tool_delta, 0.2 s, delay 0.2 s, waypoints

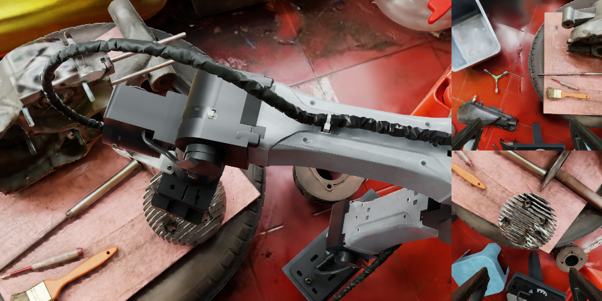R -48 623 184, -16 99 6, 35 0 94, 84. L -395 504 -24, -31 89 34, 77 2 64, 93. Camera 1026, 0 94 34, 100 0 0

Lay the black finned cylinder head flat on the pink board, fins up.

R505505491499504500499 L500500500
